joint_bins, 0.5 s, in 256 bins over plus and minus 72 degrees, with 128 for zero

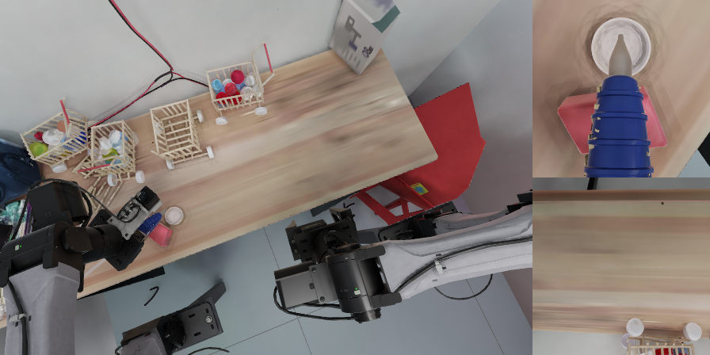R joints 84 89 69 -72 33 -93, 114 -60 148, 52 -9 -85, 7 100 -7, 75. L joints 2 74 54 -64 12 61, 220 287 112, 9 -19 -98, -87 -50 2, 25. Camera 104 45 760, 20 -8 -98, -36 -93 0

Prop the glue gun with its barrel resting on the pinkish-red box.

128 128 128 128 128 128 212 129 127 128 128 128 128 40
